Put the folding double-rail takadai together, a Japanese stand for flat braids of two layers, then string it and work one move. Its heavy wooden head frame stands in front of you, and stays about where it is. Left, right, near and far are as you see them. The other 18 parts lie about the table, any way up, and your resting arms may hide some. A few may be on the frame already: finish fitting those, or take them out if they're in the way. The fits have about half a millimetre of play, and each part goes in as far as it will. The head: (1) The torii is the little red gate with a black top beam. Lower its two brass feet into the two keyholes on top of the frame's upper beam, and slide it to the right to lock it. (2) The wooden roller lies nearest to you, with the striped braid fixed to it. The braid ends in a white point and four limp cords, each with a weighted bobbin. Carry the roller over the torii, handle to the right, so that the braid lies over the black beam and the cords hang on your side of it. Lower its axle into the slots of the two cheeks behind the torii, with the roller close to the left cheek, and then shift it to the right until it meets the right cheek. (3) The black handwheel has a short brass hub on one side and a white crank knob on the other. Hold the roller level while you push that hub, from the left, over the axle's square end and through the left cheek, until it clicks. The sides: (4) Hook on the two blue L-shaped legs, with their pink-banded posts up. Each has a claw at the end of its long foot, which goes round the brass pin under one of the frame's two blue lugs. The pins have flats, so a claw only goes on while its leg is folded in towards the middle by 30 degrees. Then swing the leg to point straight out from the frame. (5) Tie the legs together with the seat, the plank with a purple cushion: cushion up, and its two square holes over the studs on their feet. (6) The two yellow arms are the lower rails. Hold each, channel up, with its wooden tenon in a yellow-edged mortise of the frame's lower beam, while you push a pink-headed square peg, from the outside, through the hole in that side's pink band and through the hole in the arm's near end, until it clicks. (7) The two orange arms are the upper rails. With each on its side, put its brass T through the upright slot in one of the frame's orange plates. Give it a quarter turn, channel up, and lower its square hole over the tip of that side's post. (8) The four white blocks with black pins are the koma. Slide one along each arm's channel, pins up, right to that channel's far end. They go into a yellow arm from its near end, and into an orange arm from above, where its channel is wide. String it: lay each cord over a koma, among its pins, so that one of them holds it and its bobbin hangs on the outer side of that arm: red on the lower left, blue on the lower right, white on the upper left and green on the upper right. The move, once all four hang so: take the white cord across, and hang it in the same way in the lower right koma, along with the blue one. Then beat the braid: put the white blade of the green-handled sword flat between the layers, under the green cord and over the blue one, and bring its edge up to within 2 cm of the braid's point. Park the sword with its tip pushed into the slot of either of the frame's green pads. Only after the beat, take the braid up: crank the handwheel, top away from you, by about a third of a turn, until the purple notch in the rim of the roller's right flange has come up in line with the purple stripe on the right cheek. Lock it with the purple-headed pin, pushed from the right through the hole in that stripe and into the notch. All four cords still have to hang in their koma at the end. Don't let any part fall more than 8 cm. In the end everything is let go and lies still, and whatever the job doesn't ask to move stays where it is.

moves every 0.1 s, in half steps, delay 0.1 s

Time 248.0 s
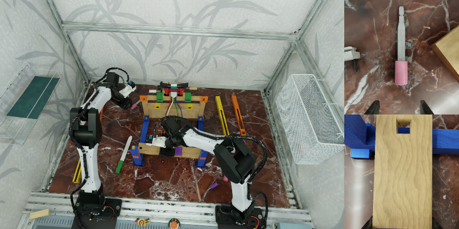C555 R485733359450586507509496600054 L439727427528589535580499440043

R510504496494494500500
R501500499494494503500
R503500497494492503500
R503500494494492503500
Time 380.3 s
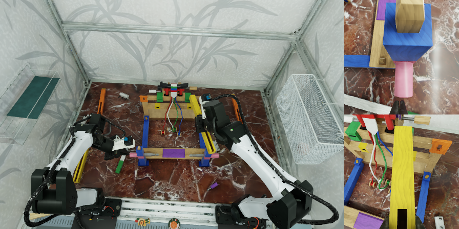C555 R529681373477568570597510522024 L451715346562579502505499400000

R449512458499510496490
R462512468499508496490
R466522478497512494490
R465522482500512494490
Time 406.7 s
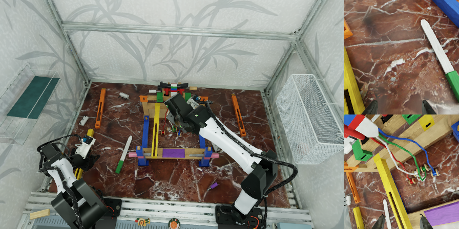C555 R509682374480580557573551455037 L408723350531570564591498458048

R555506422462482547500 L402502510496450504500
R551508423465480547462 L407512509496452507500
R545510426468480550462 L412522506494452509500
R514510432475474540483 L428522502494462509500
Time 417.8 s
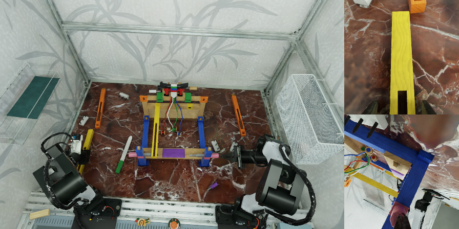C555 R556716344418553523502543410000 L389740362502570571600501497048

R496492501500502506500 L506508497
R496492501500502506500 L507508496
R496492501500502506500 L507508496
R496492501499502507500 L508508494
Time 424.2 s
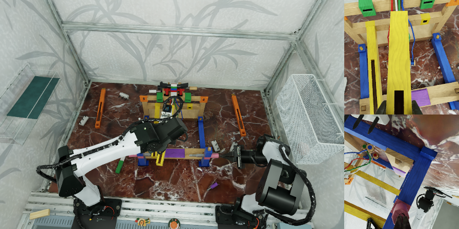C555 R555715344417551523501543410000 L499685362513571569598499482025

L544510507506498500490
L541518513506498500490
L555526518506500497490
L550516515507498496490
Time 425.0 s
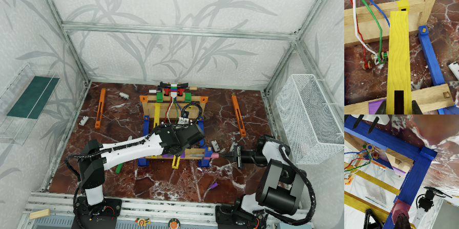C555 R555715344417551523501543410000 L514698364515572568598499479025

L521556524
L518564527
L514562528503502500490
L511542525
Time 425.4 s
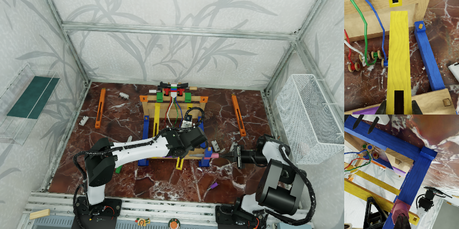C555 R555715344417551523501543410000 L517709366515573567598499479025

L511524531506500497490
L513512535507498499490
L509510537506496500490
L506506531506496500490
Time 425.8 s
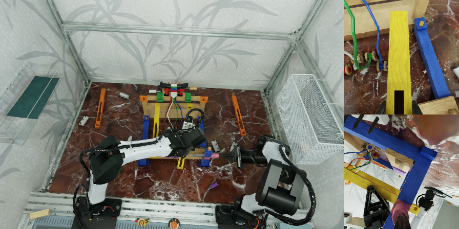C555 R555715344417551523501543410000 L518715369515573567598499479025

L507492530506496500490
L510478530507498496490
L511474531507496496490
L507478527507496499490
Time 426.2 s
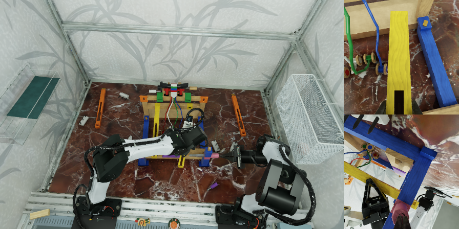C555 R555715344417551523501543410000 L519716372515573567598498480025

L507482527506496500490
L504484524
L500484523
L497484520
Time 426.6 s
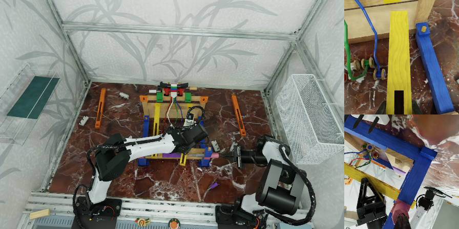C555 R555715344417551523501543410000 L520716374515572568598497481025

L497486514
L499486513
L500486511
L500486511
L500484511
L499484510
L499484510
L499486510
L499486510
L499484510
L499484510
L499486510
L499486510
L499484510
L499486510
L499486510
L499486510
L499486510
L499484510
L499486510
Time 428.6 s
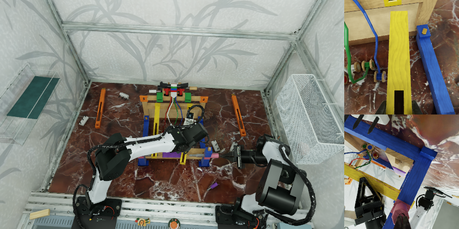C555 R555715344417551523501543410000 L520715375515572568598497481025

L496492507
L492496506
L492498506
L492498506
L493498504
R496498499 L493498504
R492498497500500503500 L493498504
R489500500 L493498504
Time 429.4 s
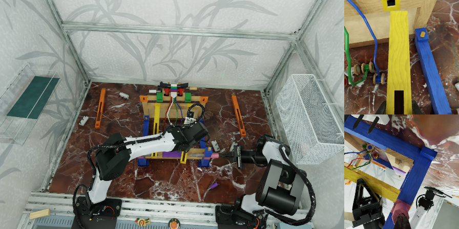C555 R555715344417551524500543410000 L521715376515571568598497481025

R489502503500498500500 L493498504
R492500506 L493498504
R494500506 L494496503
R497500506 L497496503
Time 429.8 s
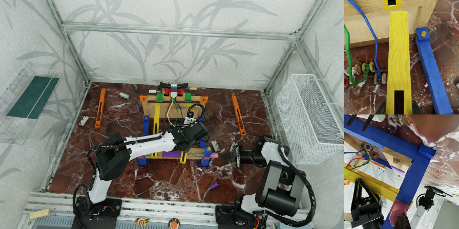C555 R554715344417551523500541409000 L520715376515572568598498481025

R497500506 L497496503
R496500504 L497496503
R496500504 L497498503
R497500503 L497498503
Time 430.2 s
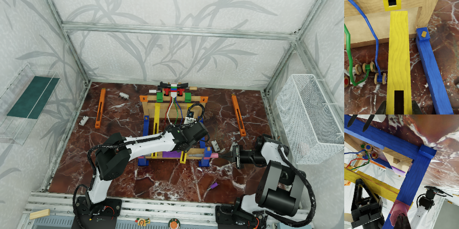C555 R554715344417551523500541409000 L520715376515572568598498481025

R497500503 L497498503
R497500503 L497498503
R497500503 L497496503
R497500503 L497496503
R497500503
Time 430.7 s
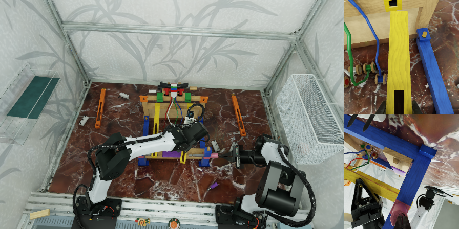C555 R554715344417551523500541409000 L520715376514571569598498482025

hold
hold
hold
hold
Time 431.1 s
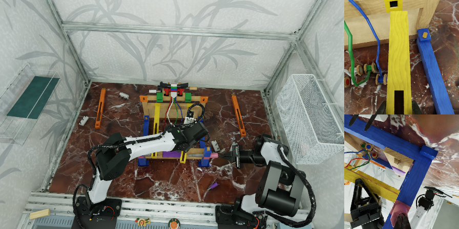C555 R554715344417551523501542409000 L520714376514571569598499482025

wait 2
L497502500
L496502501503500500490
L496502501
L496502501
L497504500
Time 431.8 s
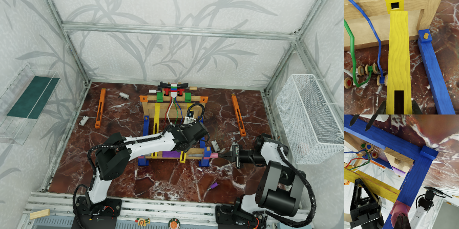C555 R554715344417551523501543410000 L519714377513571569598500482025

L497504500
L499504499
L499504499
L499504499
L499504499
L499504499
L499504499
hold
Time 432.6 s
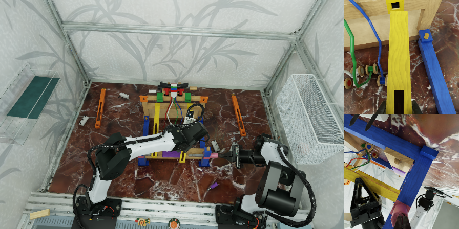C555 R554715344417551523501543410000 L519715377513571569598500482025

hold
L500494500
L499496499
L499496499
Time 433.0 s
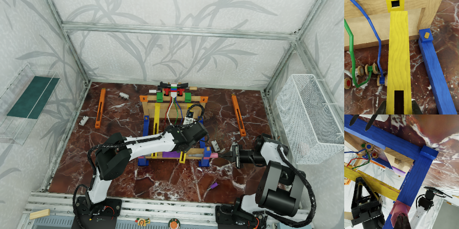C555 R554715344417551523501543410000 L519715377513571570598499482025

L499496499
L500494500
L500494500
L500494500
L499494499
L499494499
L499494499
L500494500
L500492500
L500492500
L500492500
L500492500
L500492500
L500494500
L500494500
L500494500
L500494500
L500494500
L500494500
L500494500
L500494500
L500494500
L500496500
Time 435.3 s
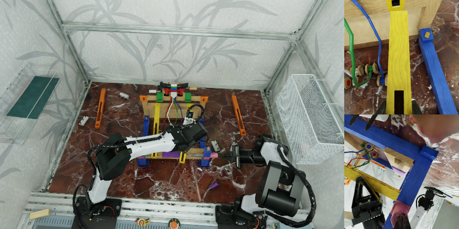C555 R554715344417551523501543410000 L519715377513570570598499482025

hold
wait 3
L501500504
L500498511
L501498513500498500490
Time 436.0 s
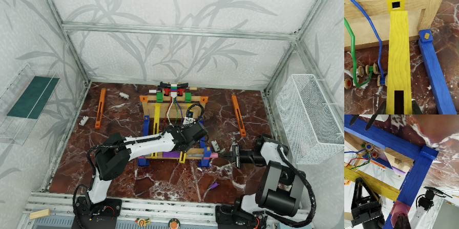C555 R554715344417551523501543410000 L519715377513570570598499482025

L504496516
L510496516501498499490
L513496518
L511502520500498500490
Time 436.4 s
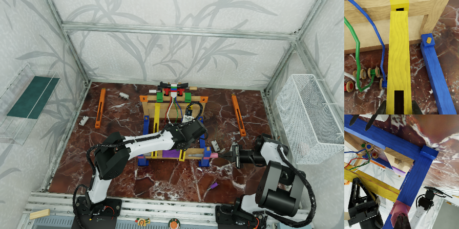C555 R554715344417551523501543410000 L519713379513569571599498483025

L510508521
L509516520499498504490
L510522516497498506490
L510522516
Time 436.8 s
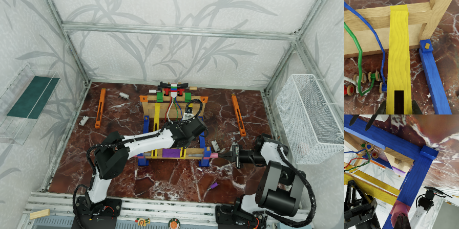C555 R554715344417551523501543410000 L519711380513569571599498484025

L500500500500500500490
hold
hold
hold
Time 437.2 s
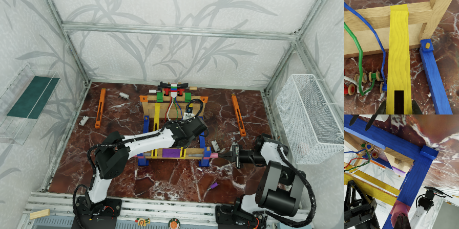C555 R554715344417551523501543410000 L519711380513570571599498484025

hold
hold
L501500490
L500500477
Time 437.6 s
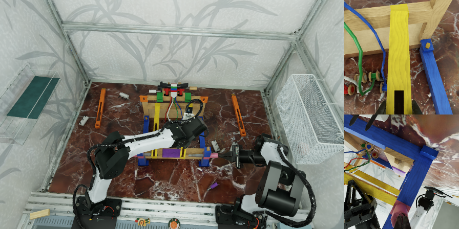C555 R554715344417551523501543410000 L519711380513569571599498484025

L501500467
L501498462
L505506460500502500490
L503516466499504501490
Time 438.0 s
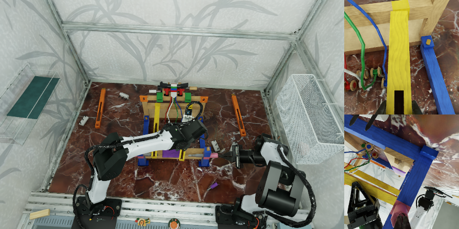C555 R554715344417551523501543410000 L518711376513569571599499483025

L500518477
L503516494
L506510503
L509508506
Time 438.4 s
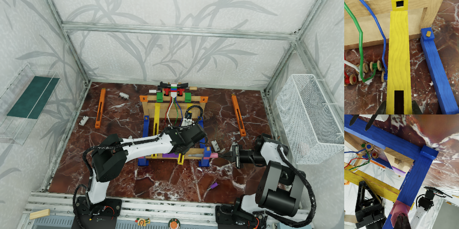C555 R554715344417551523501543410000 L517713375513569571598499482025

L510508507
L507510510
L507512516
L509512514
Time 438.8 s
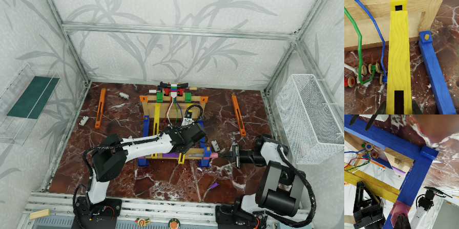C555 R554715344417551523501543410000 L517713376514569571598499482025

L511512508
L517512503
L518512501
L518512501
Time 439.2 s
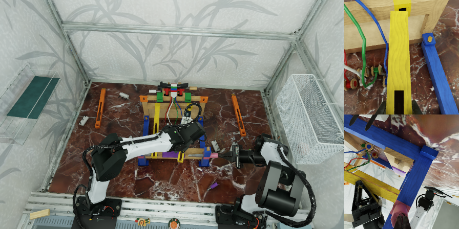C555 R554715344417551523501543410000 L517713377513569572599499483025

L517514500
L517514500
L514516500
L513518499
L513518499
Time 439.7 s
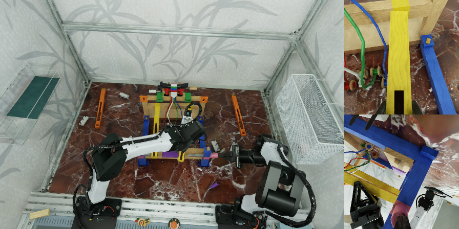C555 R554715344417551523501543410000 L517712377514568572598498483025

L513518499
L511518497
L508518497
L507514496
L507514496
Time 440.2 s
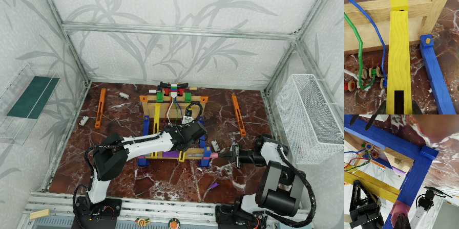C555 R554715344417551523501543410000 L518713378514568572598499483025

L507514496
L507514496
L507514496
L507514496
L507512496
L506506497
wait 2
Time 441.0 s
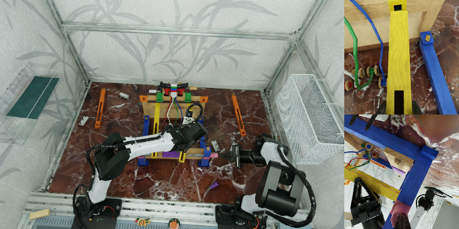C555 R554715344417551523501543410000 L519714377514569571598499482025

hold
hold
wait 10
L501500504499498501490
L503500511
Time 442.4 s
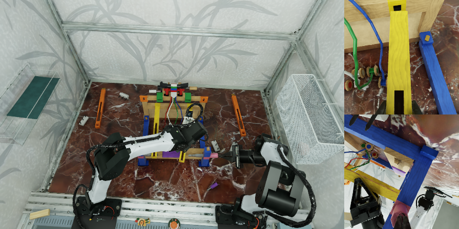C555 R554715344417551523501543410000 L519714377513570570598499482025

L503500511
L501506510
L499510513
L500508517499496501490
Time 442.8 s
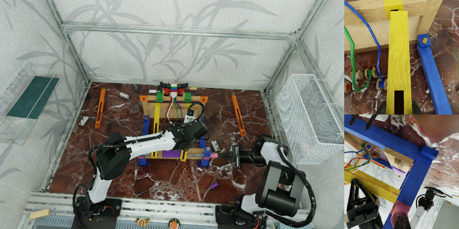C555 R554715344417551523501543410000 L520713379514570570598499482025

L499506518
L499504518
L496504518
L497504514
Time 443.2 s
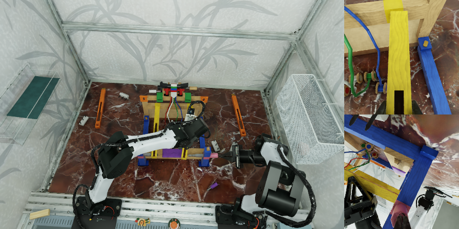C555 R554715344417551523501543410000 L521714380513570570599499483025

L496504513
L496504513
L496504513
L496504513
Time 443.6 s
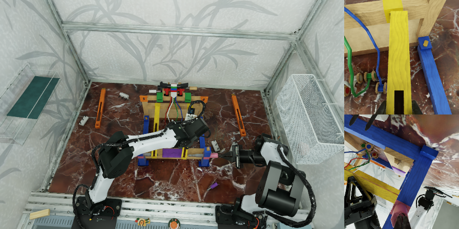C555 R554715344417551523501543410000 L521714380512570570598500483025

L496504513
L496504513
L500500500500500500490
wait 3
L499500490
L498502479
L498502467
L497502458
L488504455500502500490
L483500455
L484488465
L491470483507500490490
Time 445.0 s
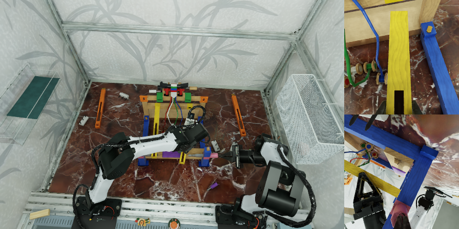C555 R554715344417551523501543410000 L518720376510573567598504481025

L499462496507500487490
L499466496507500490490
L499470499506500491490
L499474501504498493490
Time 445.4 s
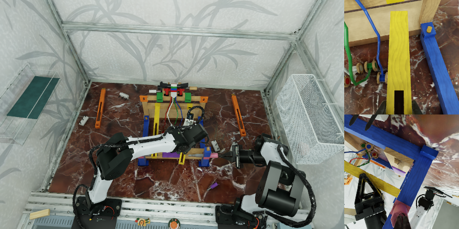C555 R554715344417551523501543410000 L519718376512572569598501481025

L499474507504498493490
L500474503504498493490
L504474499504500493490
L507474496504502493490
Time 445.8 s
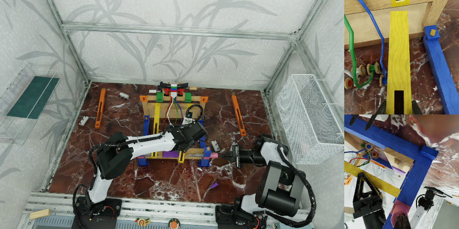C555 R554715344417551523501543410000 L518718378511572569599501483025

L508474494504502493490
L507474493503502494490
L507474493503502494490
L507474493503502494490
L507474493503502494490
L507476493503502494490
L507476493503500494490
L506476491503500494490
L504476493503500494490
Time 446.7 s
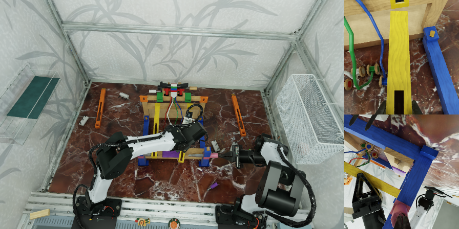C555 R554715344417551523501543410000 L518717378512571569598501483025

L504480493
L504480493
L504480493
L504480493
L504480493
L504480493
L501480496
L501482496
L501486496
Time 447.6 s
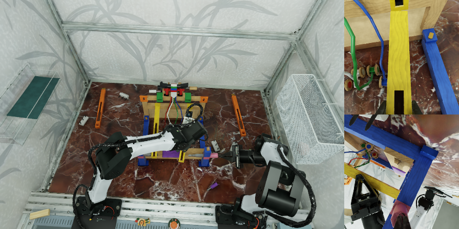C555 R554715344417551523501543410000 L518716378512571570598500483025

L501490496
L501490496
L501490496
L501492496
L501492496
L500492497
L500494497
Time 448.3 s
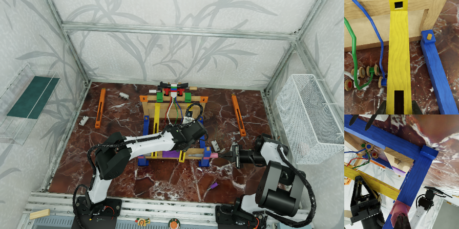C555 R554715344417551523501543410000 L518715378513571570598499483025

L500496497
L499496499
L499496499
L499496499
L499496499
L499496499
L499496499
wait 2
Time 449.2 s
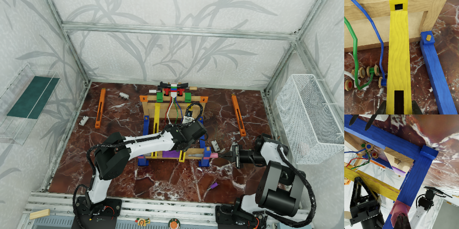C555 R554715344417551523501543410000 L518715378513570570598499483025

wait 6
L500500497
L503498494
L504498496
hold
L500496503
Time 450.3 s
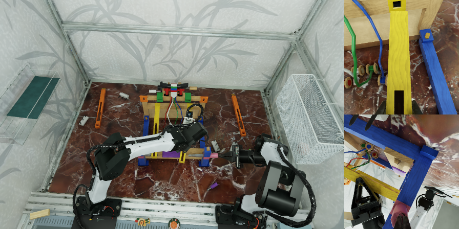C555 R554715344417551523501543410000 L519715376513571569598499482025

L499498504
L499500504
L499500504
L499500504
L499500504
L499500504
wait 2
L500500508
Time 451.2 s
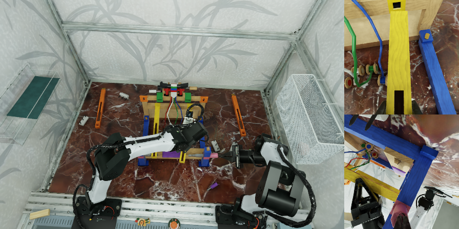C555 R554715344417551523501543410000 L519714377513570570598499483025

L501500516
L503500514
L501504516
L499512518500498503490
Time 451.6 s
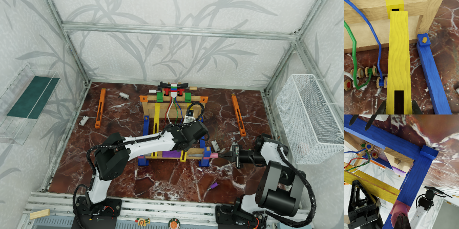C555 R554715344417551523501543410000 L520712378514569571598497483025

L500516520
L502520521
L502526521497498506490
L499532521497498508490
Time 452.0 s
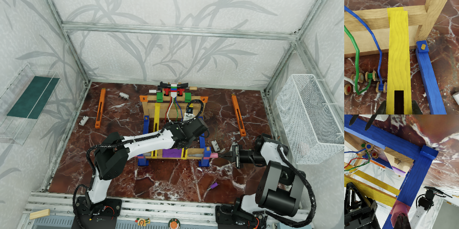C555 R554715344417551523501543410000 L520709380515568572599495484025

L497538514496498510490
L496538510494500511490
L497536506496500510490
L496536504494500509490
